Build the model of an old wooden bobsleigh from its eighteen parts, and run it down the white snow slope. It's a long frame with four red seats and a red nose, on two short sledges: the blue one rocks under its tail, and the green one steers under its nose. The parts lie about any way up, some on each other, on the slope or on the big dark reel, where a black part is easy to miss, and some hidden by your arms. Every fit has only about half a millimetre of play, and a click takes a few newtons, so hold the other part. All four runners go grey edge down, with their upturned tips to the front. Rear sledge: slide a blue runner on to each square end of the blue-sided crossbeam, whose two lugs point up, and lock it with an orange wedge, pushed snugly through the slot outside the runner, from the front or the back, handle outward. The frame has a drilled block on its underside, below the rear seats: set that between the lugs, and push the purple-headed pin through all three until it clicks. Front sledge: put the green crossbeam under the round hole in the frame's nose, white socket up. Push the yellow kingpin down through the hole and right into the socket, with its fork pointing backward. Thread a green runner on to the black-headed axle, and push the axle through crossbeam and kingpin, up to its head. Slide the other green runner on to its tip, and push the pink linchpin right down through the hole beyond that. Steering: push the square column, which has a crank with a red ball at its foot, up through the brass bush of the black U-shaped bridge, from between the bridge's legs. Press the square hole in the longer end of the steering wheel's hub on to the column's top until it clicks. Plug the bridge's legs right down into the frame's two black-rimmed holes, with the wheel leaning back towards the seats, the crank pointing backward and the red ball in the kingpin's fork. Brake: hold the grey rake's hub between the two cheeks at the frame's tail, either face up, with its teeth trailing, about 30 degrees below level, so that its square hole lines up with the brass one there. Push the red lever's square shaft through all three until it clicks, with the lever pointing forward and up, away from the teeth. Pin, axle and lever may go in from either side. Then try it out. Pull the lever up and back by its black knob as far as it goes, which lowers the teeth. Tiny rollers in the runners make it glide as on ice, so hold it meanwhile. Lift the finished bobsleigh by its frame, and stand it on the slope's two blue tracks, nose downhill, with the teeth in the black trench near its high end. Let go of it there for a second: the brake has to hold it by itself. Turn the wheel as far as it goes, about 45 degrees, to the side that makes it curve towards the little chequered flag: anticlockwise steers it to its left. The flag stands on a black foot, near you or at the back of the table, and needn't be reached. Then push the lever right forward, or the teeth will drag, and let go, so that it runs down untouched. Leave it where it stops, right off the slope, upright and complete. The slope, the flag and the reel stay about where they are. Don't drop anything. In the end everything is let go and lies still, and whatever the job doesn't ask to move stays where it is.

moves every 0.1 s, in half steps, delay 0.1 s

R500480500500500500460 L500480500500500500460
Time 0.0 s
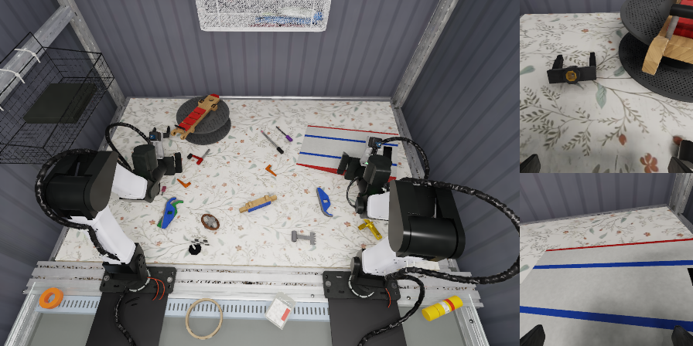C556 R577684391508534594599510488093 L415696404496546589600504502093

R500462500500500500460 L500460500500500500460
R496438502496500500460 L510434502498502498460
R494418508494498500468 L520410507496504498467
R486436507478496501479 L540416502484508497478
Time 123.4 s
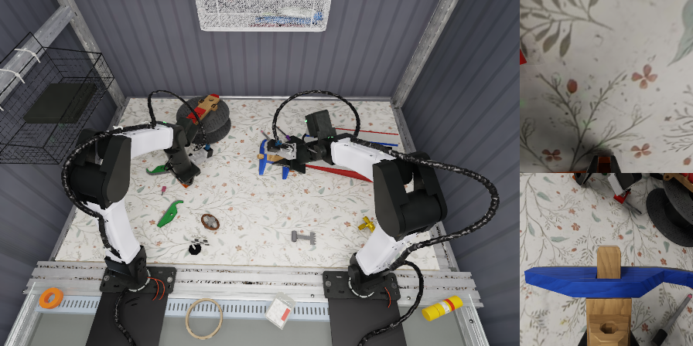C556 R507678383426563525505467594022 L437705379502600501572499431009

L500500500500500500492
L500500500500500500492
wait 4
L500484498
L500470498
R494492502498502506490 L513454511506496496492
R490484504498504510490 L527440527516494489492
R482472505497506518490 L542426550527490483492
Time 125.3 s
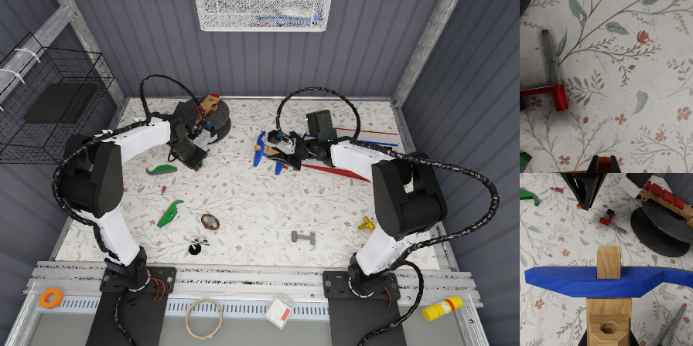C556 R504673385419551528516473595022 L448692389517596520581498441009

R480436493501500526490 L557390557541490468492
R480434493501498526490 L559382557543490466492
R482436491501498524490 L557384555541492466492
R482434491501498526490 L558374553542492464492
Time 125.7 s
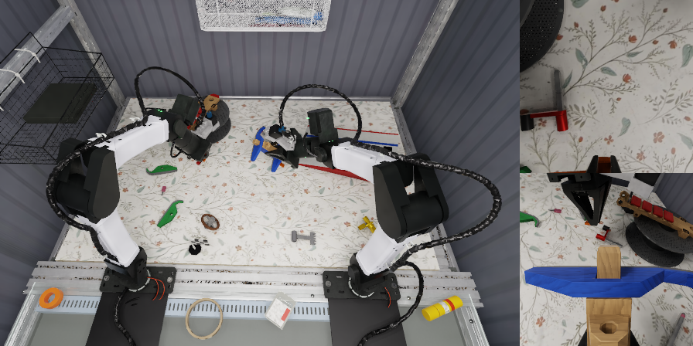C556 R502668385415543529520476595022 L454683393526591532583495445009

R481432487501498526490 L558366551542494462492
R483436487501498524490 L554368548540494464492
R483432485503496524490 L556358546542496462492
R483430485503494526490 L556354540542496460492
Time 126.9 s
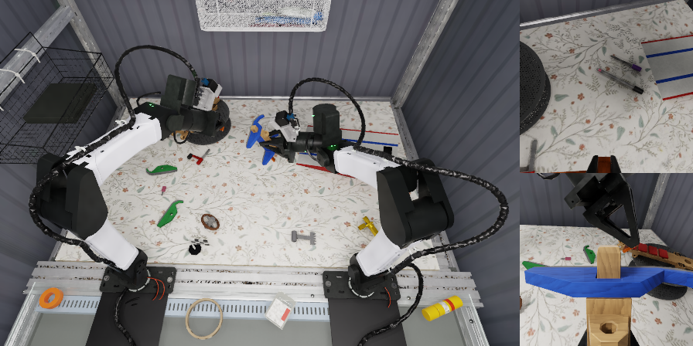C556 R498655383406523525523488597022 L470656401551566555583478449009

R491446478503494516490 L534350508538502464492
R491446476501494516490 L534346502536504462492
R491444472497492518490 L538332494538506456492
R491450476499494516490 L530346495536504462492
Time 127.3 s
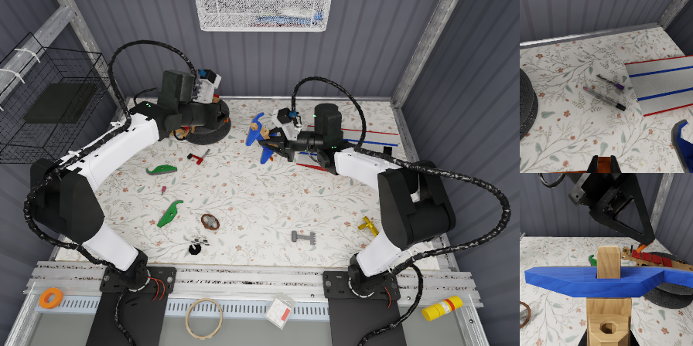C556 R497651382404518523522492597022 L474647401558556559580471448009

R493452478501494514490 L528344495538504464492
R493452476499494516490 L530340489536506460492
R493456478499494514490 L524358489535506466492
R493454474497494514490 L525344481536508460492
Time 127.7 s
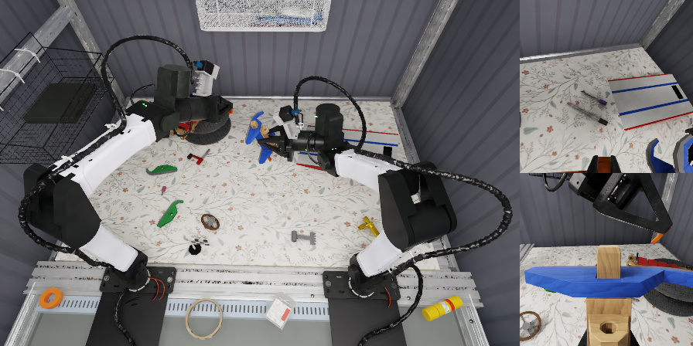C556 R496648380403513520520497598022 L478637401565546561576463446009

R493454474497494514490 L523344479536508460492
R495452468493492516490 L527332469536510454492
R495458474497494512490 L521352473532508462492
R495458472493492514490 L520348465532510459492
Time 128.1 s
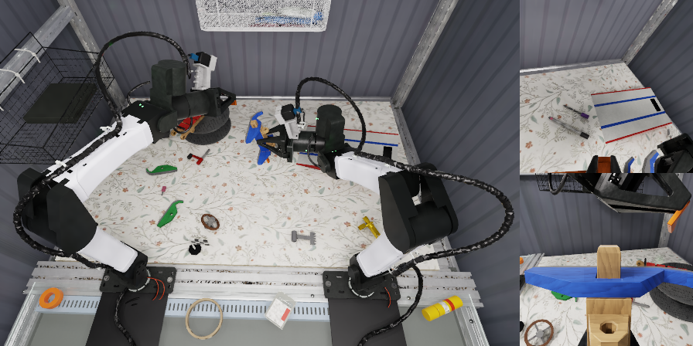C556 R496646377402508517517504598022 L482627398572533561569455443009

R495460476495494512490 L515360467530510463492
R495462468487492515490 L518350455530514455492
R494462462481490517490 L519342443528518449492
R495462468485492515490 L516362449526516457492
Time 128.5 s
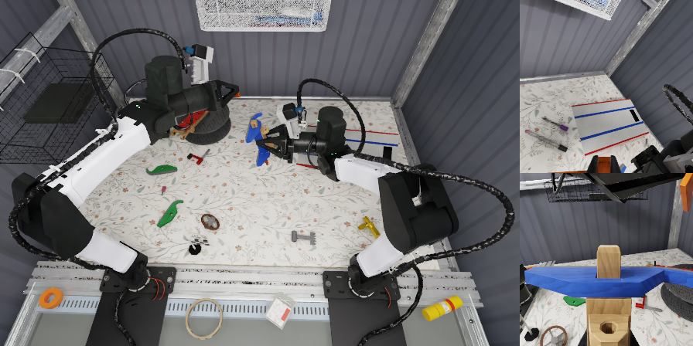C556 R495644374401505513513513598022 L484618396578522559560447440009

R493466468481492513490 L513376443522518455492
R492468466473492513490 L511392441516522453492
R492478462463492514490 L513412437508526454491
R492484464458494512490 L513418435506528454492
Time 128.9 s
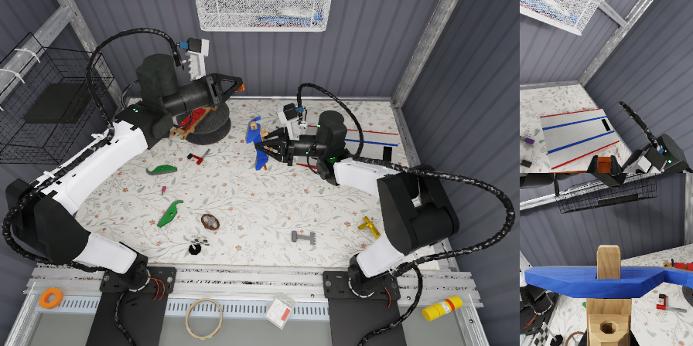C556 R494643371400501509509525597022 L487610391584509554548439437009

R493490470456496512490 L509434440502528458491
R493492476454498510490 L506448446500526462491
R493498480454500510490 L502464452496524466491
R493502484452502508490 L500474456495524470492
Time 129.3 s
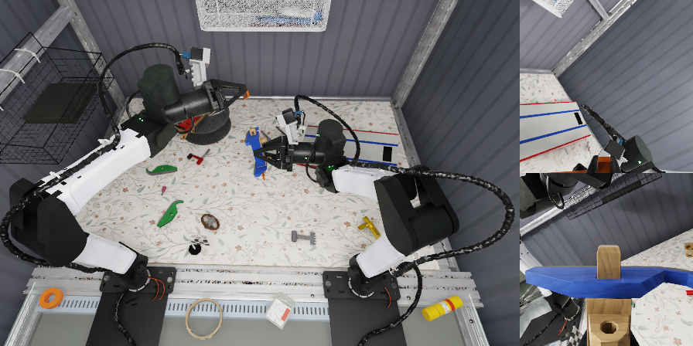C556 R493646366400499505504551586022 L490612386590501543529424441009

R491508486452504506490 L498484456493522472492
R491512488450504504490 L498490458493522474492
R492516492450506504490 L496498460491522476491
R492518492450506504490 L494500462491522476491
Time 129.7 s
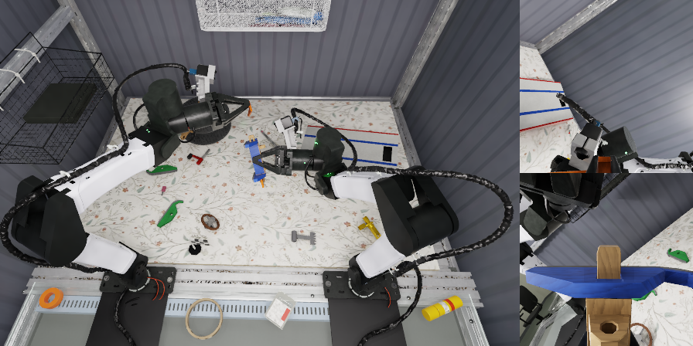C556 R493649362400499503502569573022 L492618382594500534518415451009

R492520494450506504490 L492504464491520478491
R492520494450506504490 L492512466489520480491
R494514494454508504490 L492514466491518482491
R494510496460508506490 L493508470493516484491
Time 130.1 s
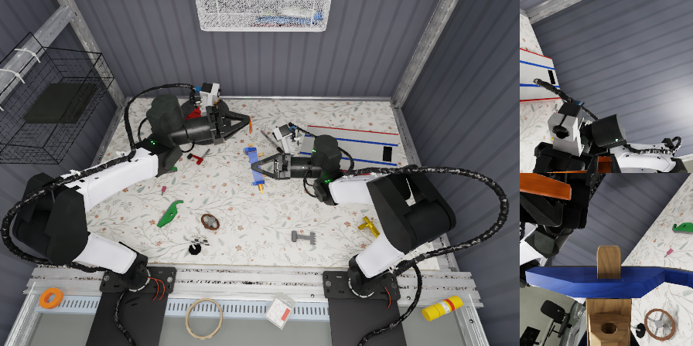C556 R492655359400501503502587548022 L492629376597499524507406466009

R496502500472508505490 L491492476501512486491
R496496504482508505490 L491484482507508486491
R496492504490506504490 L491484486511504487491
R496492504494506504490 L494488490514504489491
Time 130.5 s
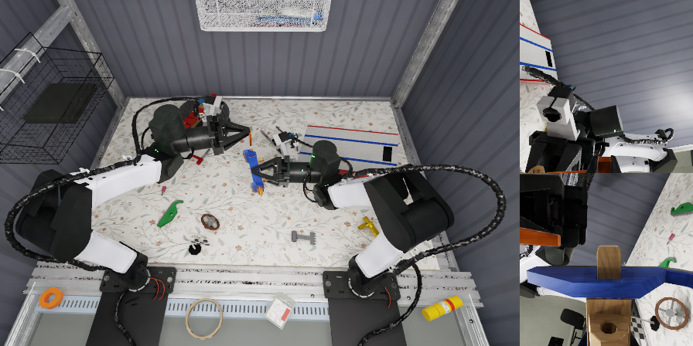C556 R492658358400501504503594533022 L492635373598499518503403476009

R496492504496506504490 L494486492514502489491
R496494504498506504490 L494480494516502489491
R496492504500506504490 L494480492518500489491
R496492504502506502490 L496478494518500491491
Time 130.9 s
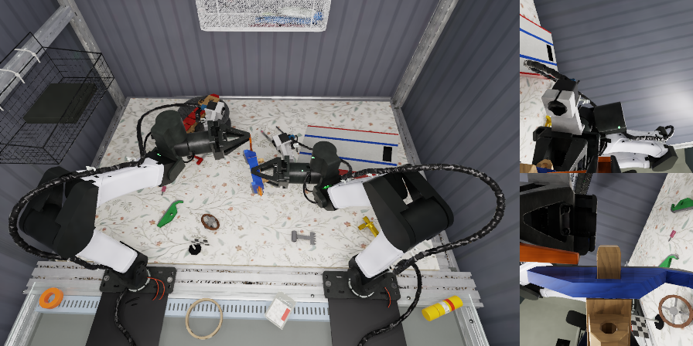C556 R491658358400501504502596529022 L492638372599498517502402478009

R496490506504506502490 L496482494518500491491
R496490506504506502490 L498480494518500491491
R498490504504504502490 L498478494518500491491
R500490504 L496472494518500491491
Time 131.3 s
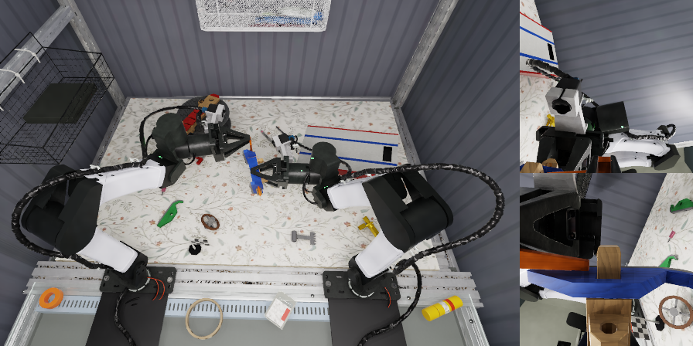C556 R491658358400501506503596528022 L492640372599498516501402478009

R500490502 L496466494520500491491
R500490500 L496468492518500491492
R500490500 L496468494518498491491
R500490498 L496472494516498493491
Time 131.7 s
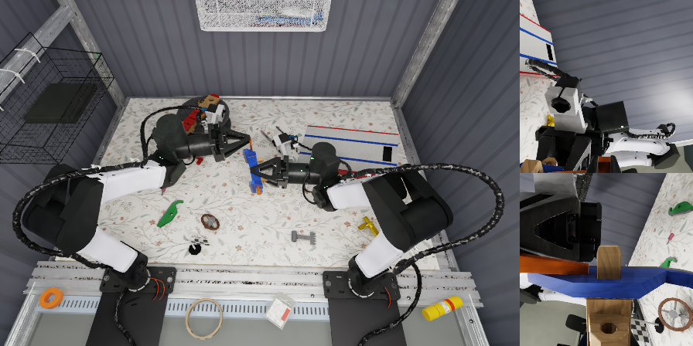C556 R491658358400501507503596528022 L492640372599497516500403477009

R500492498 L498474496514498493491
R500494500 L498478496510498496491
L498484496508500498491
L498490498
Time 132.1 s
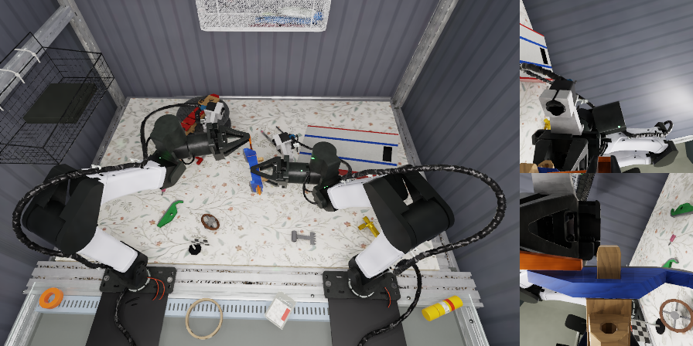C556 R491657358400500507502596530022 L492637372599494515498404472009

L498494500
hold
hold
L498504500498494498491
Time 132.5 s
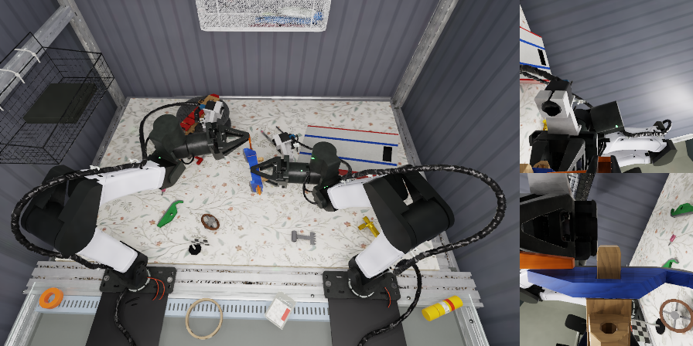C556 R491657358400500507502596530022 L491637371599493515498404471009

L496510500496490496491
L494514504496490496491
L493512512496490496491
L497508512496494498491
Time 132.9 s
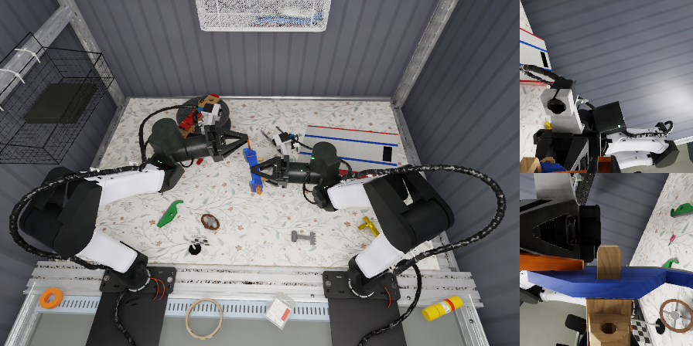C556 R491657358400500507502595530022 L490638371598492518498405470009

L500512510
L502514508494498500491
L502516508494498500491
L500516508494498500491
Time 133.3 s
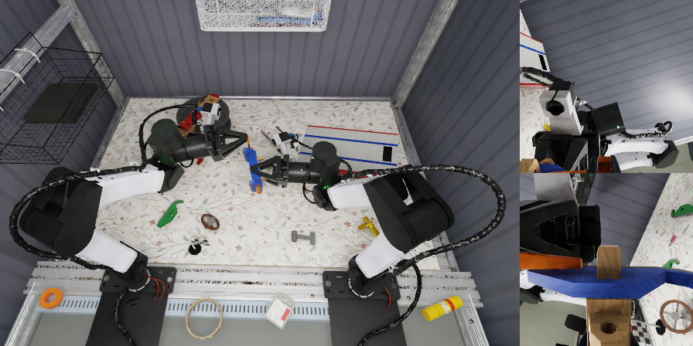C556 R491657358400500507502595530022 L490637371598491518497405469009

L502518508492498500491
L502518508492498500491
L502520508492498500491
L502518508492498500491
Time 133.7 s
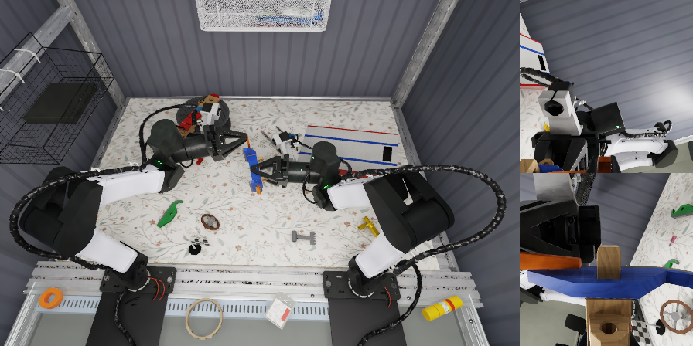C556 R491657358400500507502595530022 L490637371598491519497405469009

L500512508494498500491
L500502504
hold
hold
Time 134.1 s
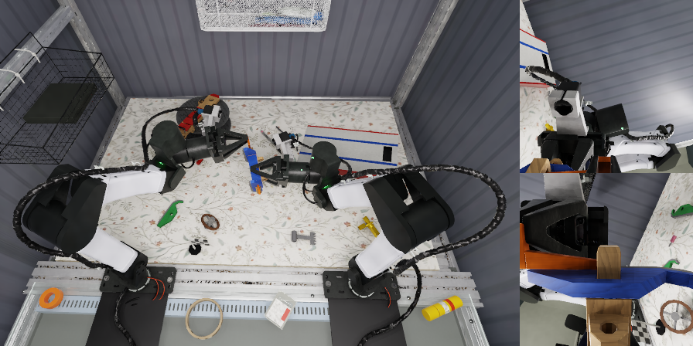C556 R491657358400500507502595530022 L490639372598492520497404472009

hold
hold
hold
hold
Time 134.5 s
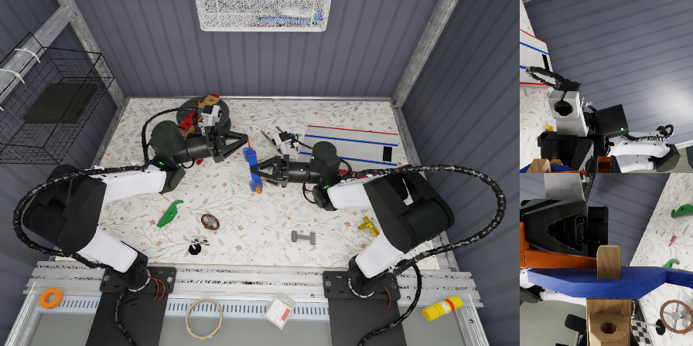C556 R491657358400500507502595530022 L490639372598491520497404472009

hold
hold
hold
hold
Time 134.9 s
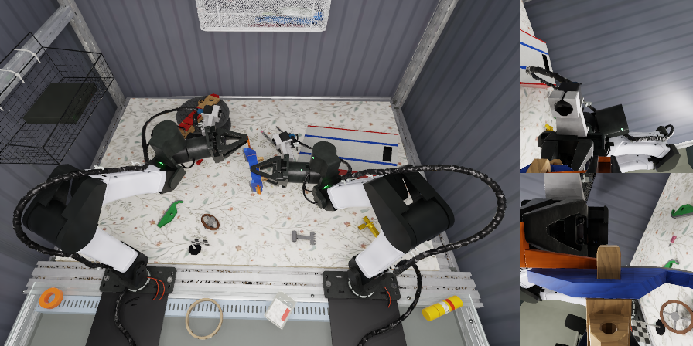C556 R491657358400500507502595530022 L490639372598491520497404472009

hold
hold
hold
hold
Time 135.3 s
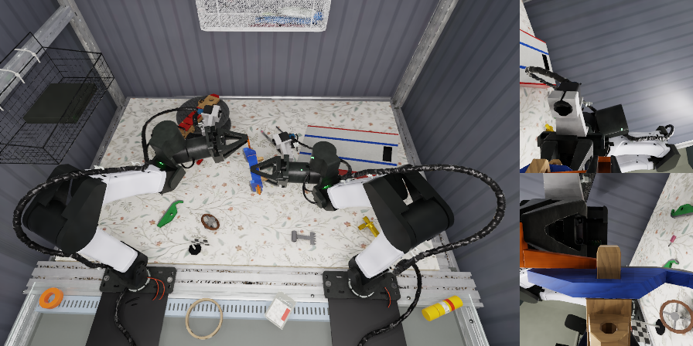C556 R491657358400500507502595530022 L490639372598491520497404472009

L500496498
L504496496
L508496494
L506496496
L506496496
L502496498
L502496498
